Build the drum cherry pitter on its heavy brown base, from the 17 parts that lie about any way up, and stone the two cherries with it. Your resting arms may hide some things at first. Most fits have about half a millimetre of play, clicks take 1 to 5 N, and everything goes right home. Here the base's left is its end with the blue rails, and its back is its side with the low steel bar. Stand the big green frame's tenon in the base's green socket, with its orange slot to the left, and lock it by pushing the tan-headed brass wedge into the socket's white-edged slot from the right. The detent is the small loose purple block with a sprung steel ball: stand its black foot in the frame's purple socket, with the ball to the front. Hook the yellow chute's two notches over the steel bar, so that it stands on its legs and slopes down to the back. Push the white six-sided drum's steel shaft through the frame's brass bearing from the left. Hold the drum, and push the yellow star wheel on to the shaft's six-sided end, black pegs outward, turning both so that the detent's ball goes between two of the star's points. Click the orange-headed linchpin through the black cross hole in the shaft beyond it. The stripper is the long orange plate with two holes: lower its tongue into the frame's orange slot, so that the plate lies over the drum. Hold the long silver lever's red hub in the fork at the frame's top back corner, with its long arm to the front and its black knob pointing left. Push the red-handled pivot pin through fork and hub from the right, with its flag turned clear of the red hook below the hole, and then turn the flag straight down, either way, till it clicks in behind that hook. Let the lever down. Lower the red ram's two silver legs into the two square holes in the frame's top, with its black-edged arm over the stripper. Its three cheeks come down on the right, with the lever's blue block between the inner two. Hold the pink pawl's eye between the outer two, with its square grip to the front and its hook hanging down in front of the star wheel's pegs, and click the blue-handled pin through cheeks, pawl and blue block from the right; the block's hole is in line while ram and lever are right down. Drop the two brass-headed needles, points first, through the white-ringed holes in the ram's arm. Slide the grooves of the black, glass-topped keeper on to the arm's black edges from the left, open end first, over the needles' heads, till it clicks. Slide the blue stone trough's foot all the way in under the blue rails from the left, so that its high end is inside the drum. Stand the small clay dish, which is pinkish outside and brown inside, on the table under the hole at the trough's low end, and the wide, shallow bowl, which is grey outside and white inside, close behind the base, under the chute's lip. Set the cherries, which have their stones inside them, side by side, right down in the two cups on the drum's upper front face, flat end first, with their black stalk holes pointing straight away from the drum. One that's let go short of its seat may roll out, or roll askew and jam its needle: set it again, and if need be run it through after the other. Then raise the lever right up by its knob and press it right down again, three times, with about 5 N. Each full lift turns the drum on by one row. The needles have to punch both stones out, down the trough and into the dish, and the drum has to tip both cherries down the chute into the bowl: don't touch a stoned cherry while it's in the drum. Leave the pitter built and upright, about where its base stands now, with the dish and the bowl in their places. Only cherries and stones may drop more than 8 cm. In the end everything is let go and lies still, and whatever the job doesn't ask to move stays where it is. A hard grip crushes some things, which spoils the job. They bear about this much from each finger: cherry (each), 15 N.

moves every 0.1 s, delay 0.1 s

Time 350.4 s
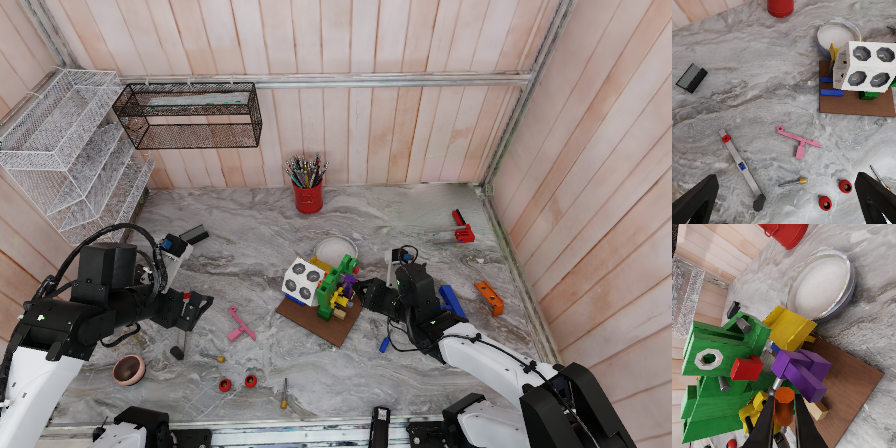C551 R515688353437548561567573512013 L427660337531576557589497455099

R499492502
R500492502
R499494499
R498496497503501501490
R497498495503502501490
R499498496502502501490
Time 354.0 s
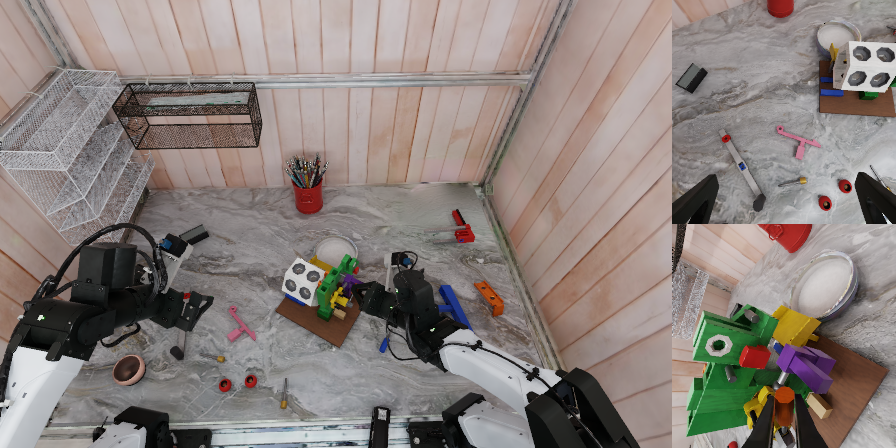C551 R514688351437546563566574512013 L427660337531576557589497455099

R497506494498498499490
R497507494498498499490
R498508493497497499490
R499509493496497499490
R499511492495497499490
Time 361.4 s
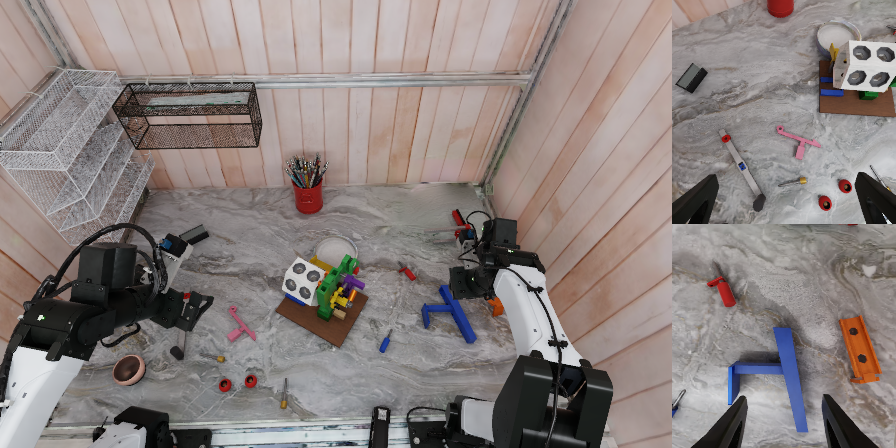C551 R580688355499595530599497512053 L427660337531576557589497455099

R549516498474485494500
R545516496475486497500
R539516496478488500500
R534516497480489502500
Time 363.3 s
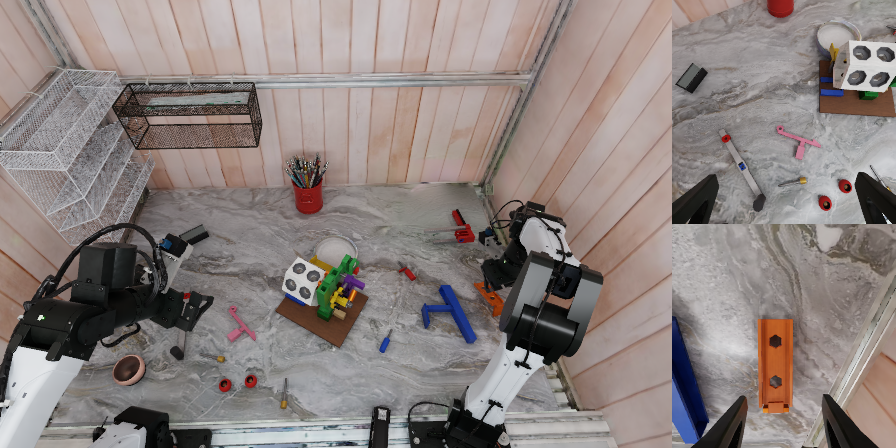C551 R603701363503600502596497528053 L427660337531576557589497455099

R498505491495499502500
R498505491495499502500
R498505490495499502500
R498505491495499503500
R498505491495499503500
R498505491495500502500
R498505490495500502500
R498505490495500502500
R498505490495500502500
R498505491495500502500
R498505491495500503500
R498505491495500502500
R498504491495500502500
R499503492496500502500
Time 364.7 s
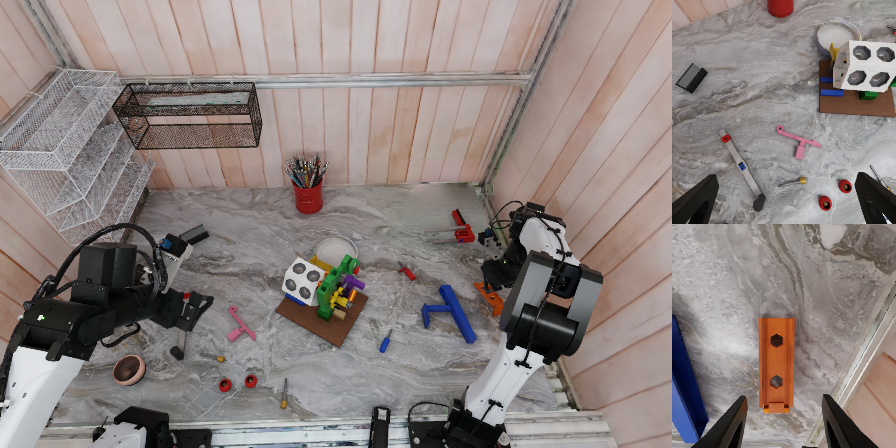C551 R603701362502600501596498528053 L427660337531576557589497455099

R498503492496500502500
R498503493496500502500
R499503492496500502500
R499511494498500502500
R499518496499501501500
R499521497
R500519499
R500516501
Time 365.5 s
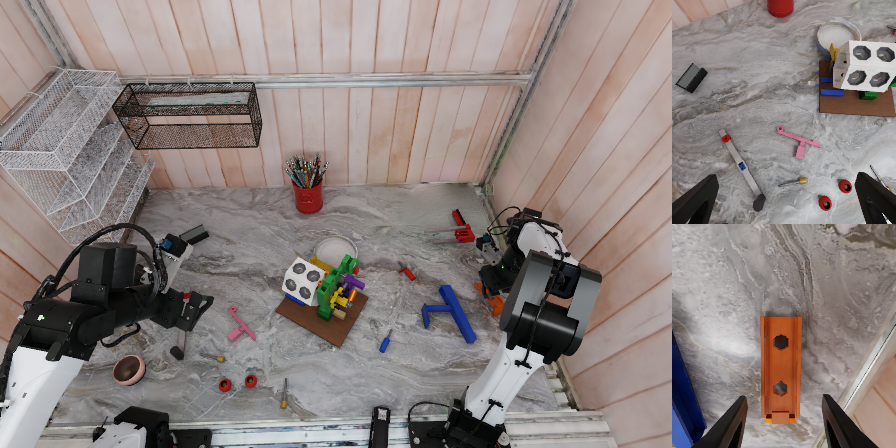C551 R602706361502600501596498528053 L427660337531576557589497455099

R499515500
R499514498
R499512498
R498511497
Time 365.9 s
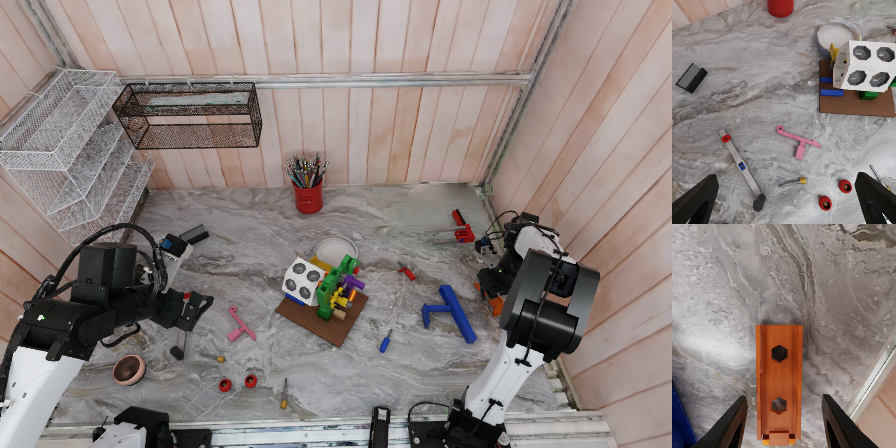C551 R602709361502600502596497528053 L427660337531576557589497455099

R498511496498501502500
R497511495497501502500
R497509495497501502500
R497507496497501502500
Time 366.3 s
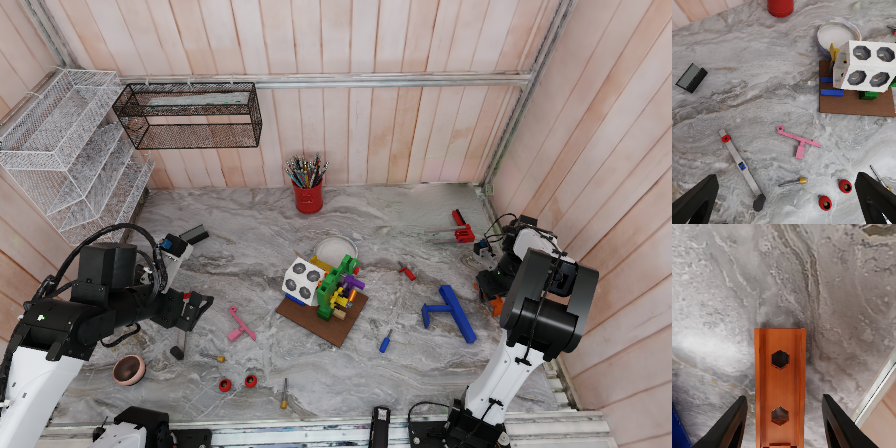C551 R602711361502600501596498528053 L427660337531576557589497455099

R498505496498501502500
R498505496
R498504497
R497504496
R498504496498501502500
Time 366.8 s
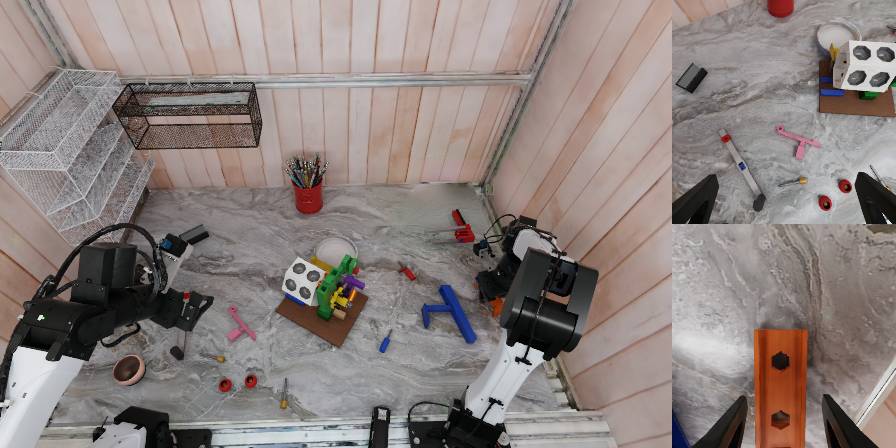C551 R602712361502600501596498528053 L427660337531576557589497455099

R498504496498501502500
R497504496498501502500
R497504496498501502500
R498504496498501502500
R497504496498501502500
R497504496498501502500
R497504496498501502500
R498504496498501502500
R498504496498501502500
R498504496498501502500
R497504496498501502500
R498504496
R498503497
R498502497
R498501497
R498501497
R498501497
R498501497
R498501498499501501464
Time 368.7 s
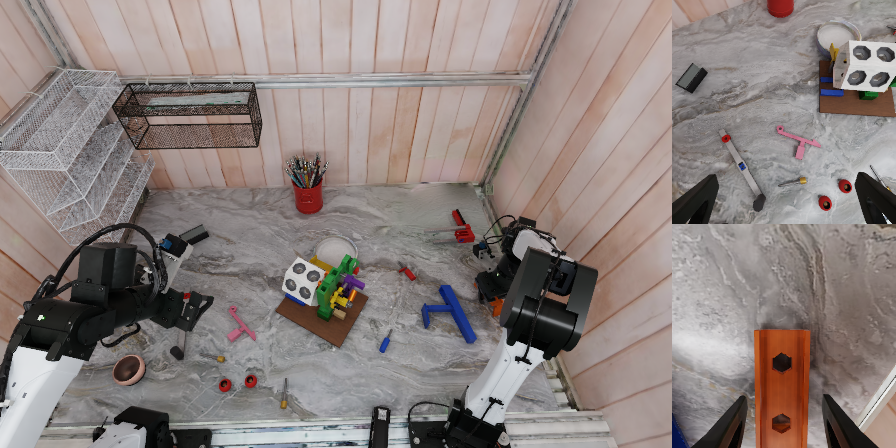C551 R602712361502600501596498528053 L427660337531576557589497455099

R498501497499501501464
R498501497499500501481
R498501498499500501485
R498501498499500501485
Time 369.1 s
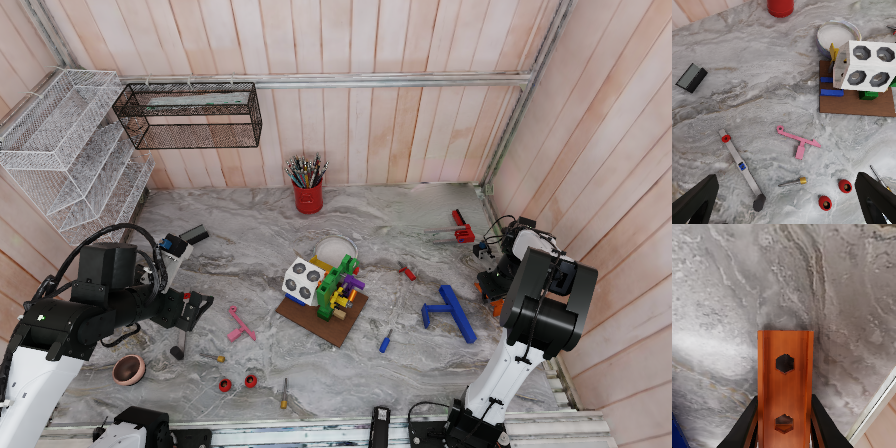C551 R602712360501600500596499527033 L427660337531576557589497455099

R498501498499500501485
R498501498
R498501498
R498501498
R499501498
R499501498
R499501498
R499501498
R499501498
R499501498
R499501498
R499501498
R499501498
R499501498
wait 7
R500482501500500500490
R500463502502501499490
R488450502503499499490
R479441507506498497490
R463434511510495496490
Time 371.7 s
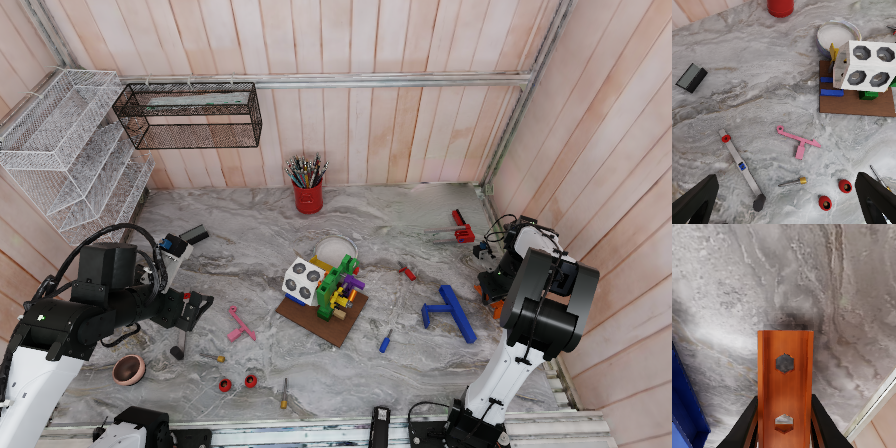C551 R599706357498600495596503527033 L427660337531576557589497455099

R448433514511491497490
R442435514512490498490
R441437513511490498490
R442440511511491499490
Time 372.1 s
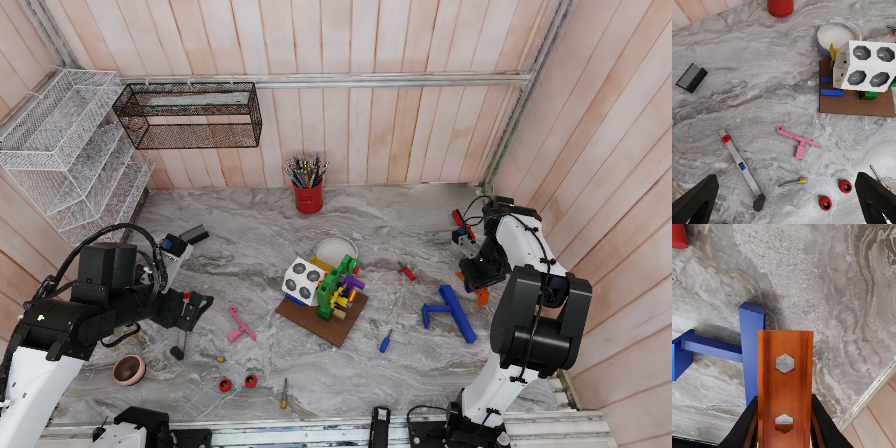C551 R580690359499600500591501540033 L427660337531576557589497455099

R441442511511491500490
R440444510511491501490
R439444510512491501490
R436445510512490502490
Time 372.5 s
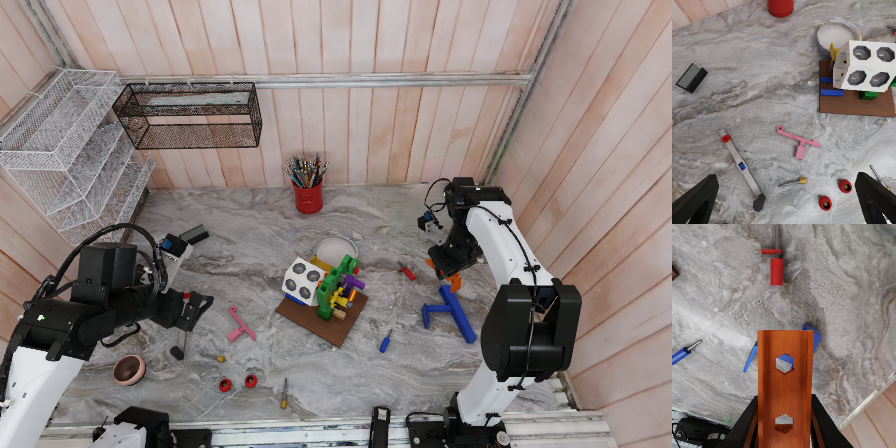C551 R559678361498600504585500553033 L427660337531576557589497455099

R435447509512490503490
R434453508511490504490
R433460508510489505490
R430466507509488506490
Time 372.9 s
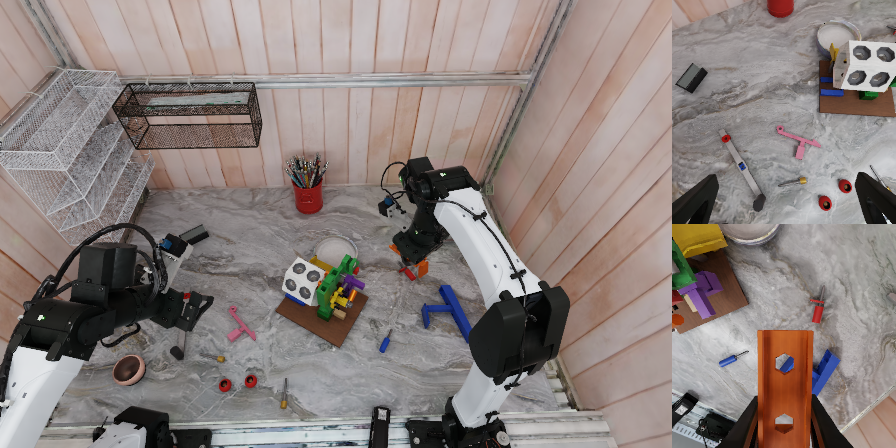C551 R537665362493599510575499566033 L427660337531576557589497455099

R428467507510488507490
R428469506511488508490
R428471505511488508490
R432477503510489509490
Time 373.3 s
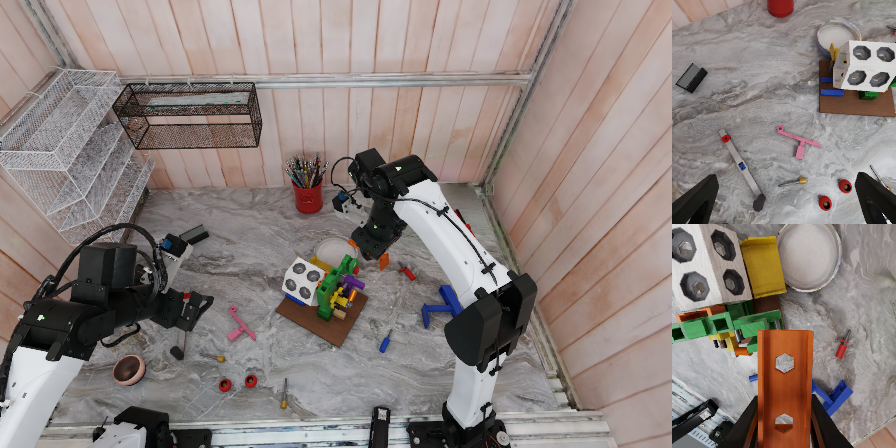C551 R514659362487598512563499578033 L427660337531576557589497455099

R434480502509489509490
R439485501509490510490
R441486502509491510490
R449490503510493511490
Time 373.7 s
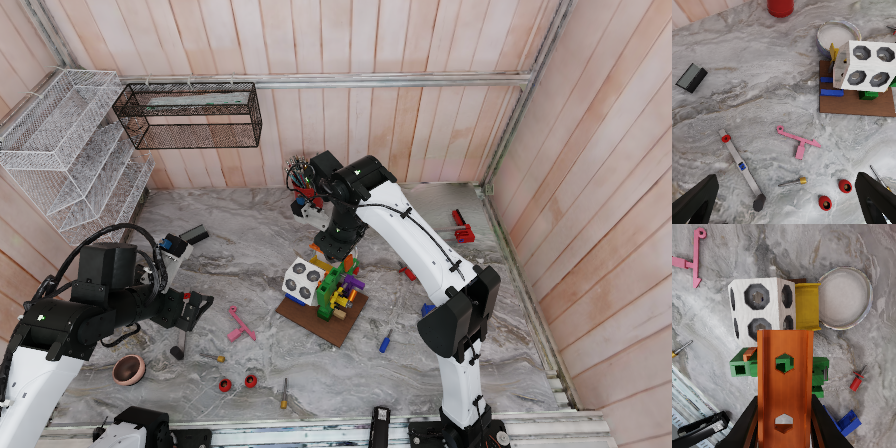C551 R496660359482598510552501585033 L427660337531576557589497455099

R454492508511495512490
R469500510511498511490
R479506511510500509490
R487505509509501507490
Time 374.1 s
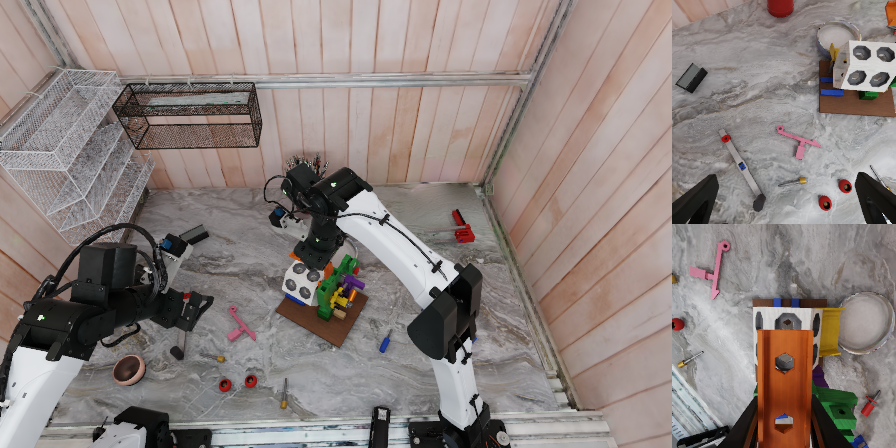C551 R489668357481598507548503588033 L427660337531576557589497455099

R489494509510501508490
R491490509509501507490
R491490509508501506490
R491490509507501505490
